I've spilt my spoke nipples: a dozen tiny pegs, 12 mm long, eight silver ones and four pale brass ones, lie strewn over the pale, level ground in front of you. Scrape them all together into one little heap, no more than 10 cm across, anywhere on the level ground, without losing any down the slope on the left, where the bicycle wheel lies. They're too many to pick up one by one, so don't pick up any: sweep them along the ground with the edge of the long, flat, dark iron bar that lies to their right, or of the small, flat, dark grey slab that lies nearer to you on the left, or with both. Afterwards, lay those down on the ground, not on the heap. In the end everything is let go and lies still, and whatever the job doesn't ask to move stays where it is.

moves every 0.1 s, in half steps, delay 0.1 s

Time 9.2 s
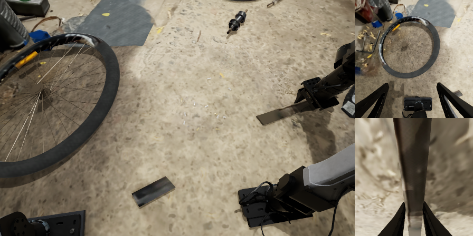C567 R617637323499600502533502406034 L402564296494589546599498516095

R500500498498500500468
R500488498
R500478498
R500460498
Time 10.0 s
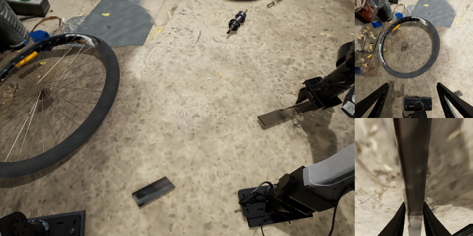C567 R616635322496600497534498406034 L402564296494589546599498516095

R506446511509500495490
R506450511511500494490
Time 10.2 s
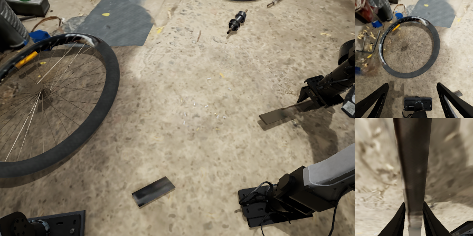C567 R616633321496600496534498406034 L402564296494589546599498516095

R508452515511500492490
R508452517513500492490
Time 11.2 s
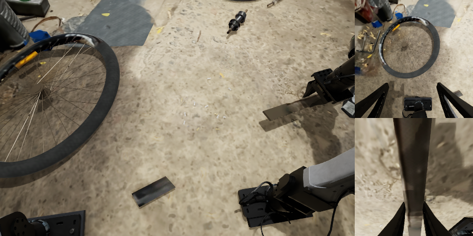C567 R617626323499600501534501406034 L402564296494589546599498516095

R500506502
R500506502
R500506502
R500506502
R500506502
R500506502
R500506500
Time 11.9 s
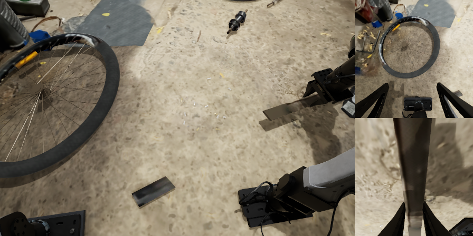C567 R617626323499600501534502406034 L402564296494589546599498516095

R500506500
R498506498
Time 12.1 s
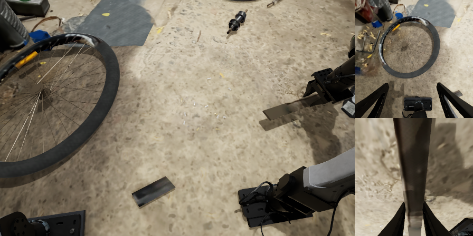C567 R617626323499600502534502406034 L402564296494589546599498516095

R498504498
hold
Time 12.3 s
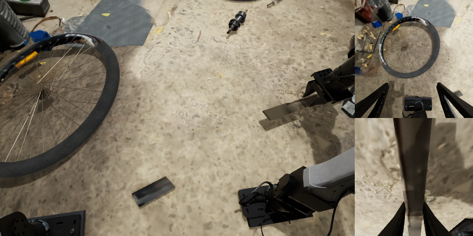C567 R617627323499600501534502406034 L402564296494589546599498516095

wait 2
R486502514
R472500532
R455500551500498500490
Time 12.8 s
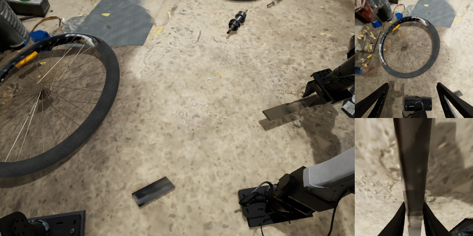C567 R616628324499600501534501406034 L402564296494589546599498516095

R441494567
R437490567502498500490
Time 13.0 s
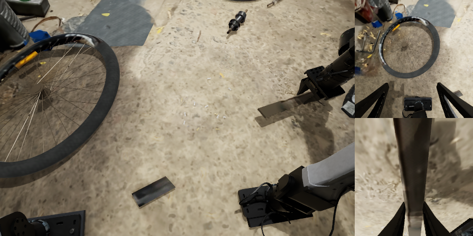C567 R612628328499600500536501407034 L402564296494589546599498516095

R434490562
R433490554
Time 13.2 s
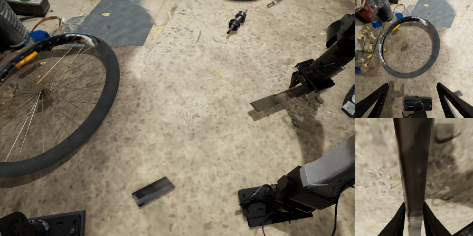C567 R607628334499600501538502408034 L402564296494589546599498516095

R428492548498504500490
R448492532
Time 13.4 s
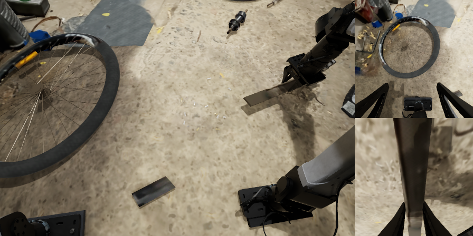C567 R601628339499600502539502408034 L402564296494589546599498516095

R446492530
R440492531498504500490
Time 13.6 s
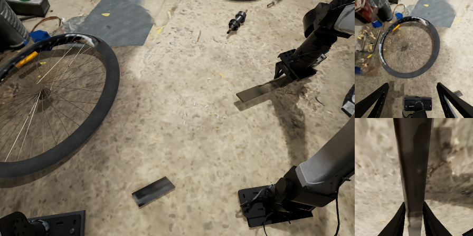C567 R596628343499600502540502408034 L402564296494589546599498516095

R429490538
R440490531
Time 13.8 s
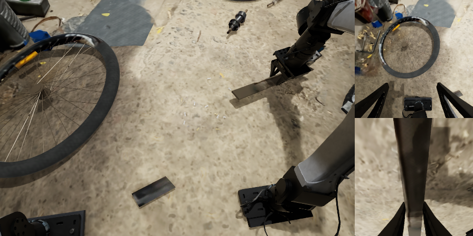C567 R592628345499600501540501408034 L402564296494589546599498516095

R437490525500502500490
R436490521
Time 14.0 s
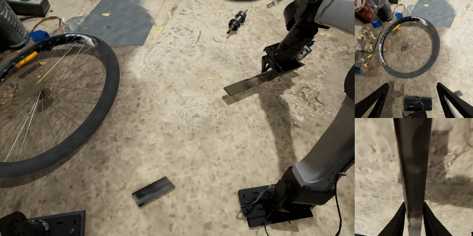C567 R586628349499600502542502409034 L402564296494589546599498516095

R427492526498504500490
R439492523
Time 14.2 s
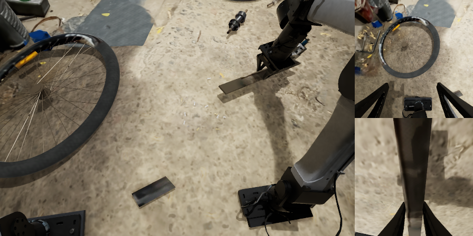C567 R581628350499600501541501409034 L402564296494589546599498516095

R434492519
R433490513498504500490
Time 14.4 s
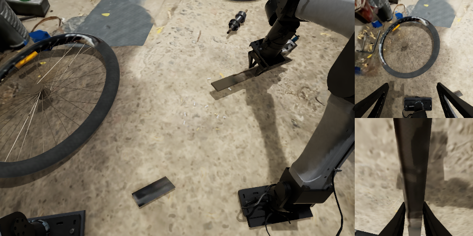C567 R575628353499600502543502410034 L402564296494589546599498516095

R430490516498504500490
R429490514
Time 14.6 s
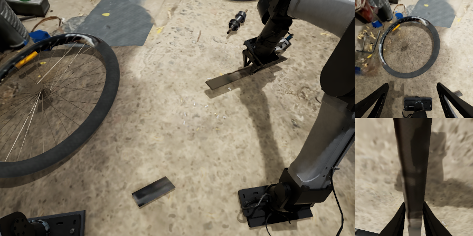C567 R570628355499600501542502409034 L402564296494589546599498516095

R433490509498502500490
R430490506500502502490
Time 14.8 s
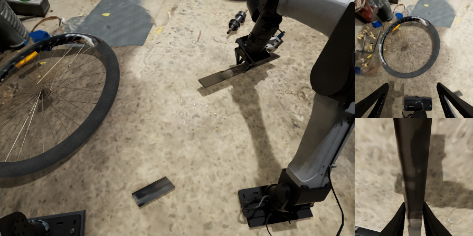C567 R564628356499600502543502410034 L402564296494589546599498516095

R422490507502502502490
R430490506
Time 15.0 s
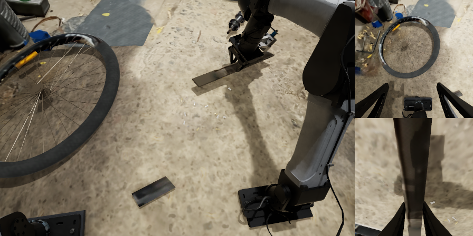C567 R559628357499600502544502410034 L402564296494589546599498516095

R422490505505502503490
R420490503505502505490
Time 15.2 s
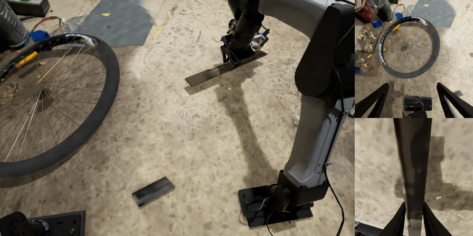C567 R552628358499600503545503411034 L402564296494589546599498516095

R413488502507502505490
R430488506507504505490
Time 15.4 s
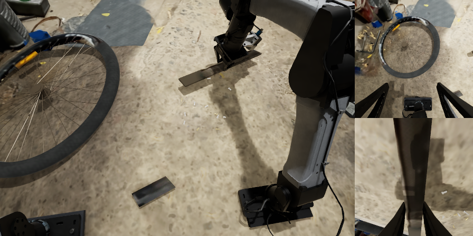C567 R547628357499600504545504411034 L402564296494589546599498516095

R428490504507504505490
R424490503507504507490
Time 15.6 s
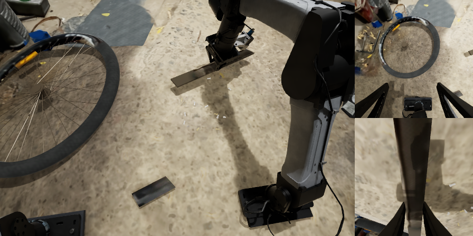C567 R540628357498600505547505412034 L402564296494589546599498516095

R420492503509502507490
R432492504509502505490
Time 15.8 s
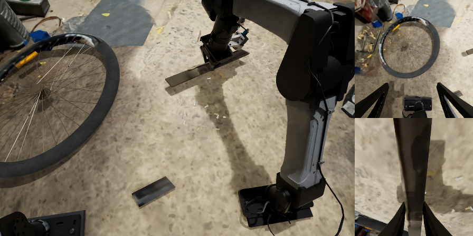C567 R535628357498600505546506412034 L402564296494589546599498516095

R440498504509502505490
R452502507507504505490
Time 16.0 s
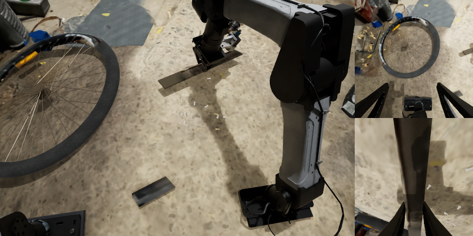C567 R530629356497600506547507412034 L402564296494589546599498516095

R459504508507504505490
R463504507507504505490
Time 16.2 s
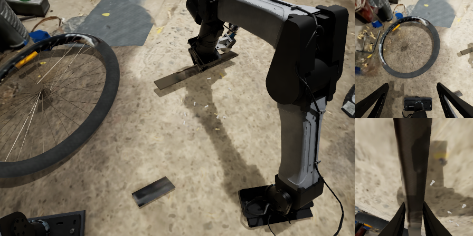C567 R527630355497600507547507412034 L402564296494589546599498516095

R469496508509504505490
R477498509507502505490
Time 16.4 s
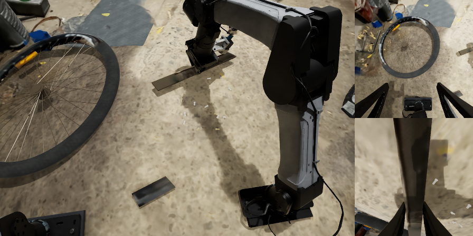C567 R525631355496600507547508412034 L402564296494589546599498516095

R487504508506502503490
R493510507
